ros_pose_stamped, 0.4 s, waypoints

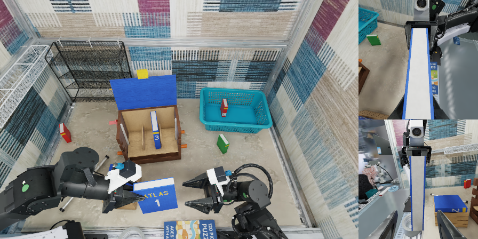R 88 -91 280, -7 99 15, 98 9 -16, 55. L 78 41 318, 3 -85 -53, -98 -12 14, 24. Camera -115 -61 876, 63 -1 -78, -2 -100 0
right_pose: {position: {x: 0.0877, y: -0.0913, z: 0.2796}, orientation: {x: -0.483, y: -0.440, z: -0.472, w: 0.592}}
right_gripper: {position: 0.0552}
left_pose: {position: {x: 0.0784, y: 0.0411, z: 0.3177}, orientation: {x: 0.677, y: -0.553, z: 0.321, w: 0.363}}
left_gripper: {position: 0.0240}

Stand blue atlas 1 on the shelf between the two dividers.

right_pose: {position: {x: 0.0876, y: -0.0913, z: 0.2787}, orientation: {x: -0.486, y: -0.438, z: -0.469, w: 0.594}}
right_gripper: {position: 0.0563}
left_pose: {position: {x: 0.1281, y: 0.0604, z: 0.2897}, orientation: {x: 0.806, y: -0.404, z: 0.348, w: 0.259}}
left_gripper: {position: 0.0000}
